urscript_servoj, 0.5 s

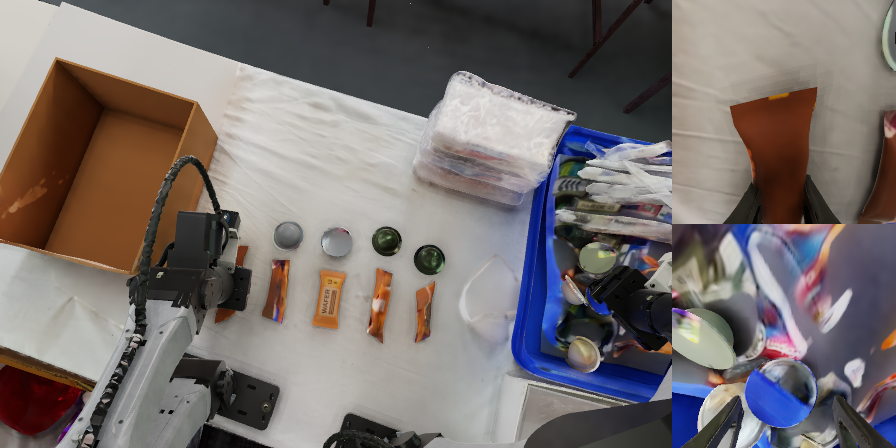R joints -39 114 84 -52 -6 -11, 329 -394 63, 18 0 -98, -45 -89 -8, 65. L joints 16 64 24 -42 1 5, 163 196 18, 15 2 -99, 18 -98 1, 28. Camera 150 3 775, 21 7 -97, 33 -95 0
servoj([-0.6736, 1.9933, 1.4719, -0.9004, -0.1099, -0.1884]) # right
rq_move(76) # right
servoj([0.2721, 1.1240, 0.4256, -0.7247, 0.0217, 0.0954]) # left
rq_move(178) # left

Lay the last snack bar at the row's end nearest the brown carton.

servoj([-0.6684, 2.0298, 1.4668, -0.8732, -0.1336, -0.1687]) # right
rq_move(105) # right
servoj([0.2623, 1.1461, 0.4259, -0.7041, 0.0189, 0.0858]) # left
rq_move(125) # left
